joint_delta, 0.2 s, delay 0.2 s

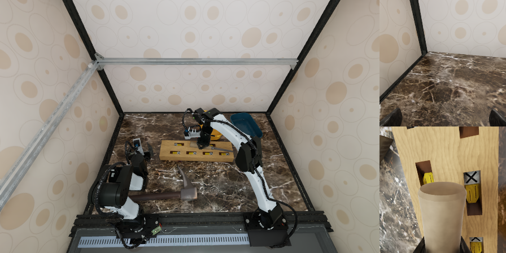R joints 35 138 134 -84 -10 -43, 370 -10 113, -8 17 -98, 97 -19 -11, 32. L joints -3 91 12 70 -19 1, 362 341 130, 95 28 -14, 28 -96 -6, 93. Camera -127 72 886, 64 -2 -77, -2 -100 1

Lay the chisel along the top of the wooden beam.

R495561614433490471468
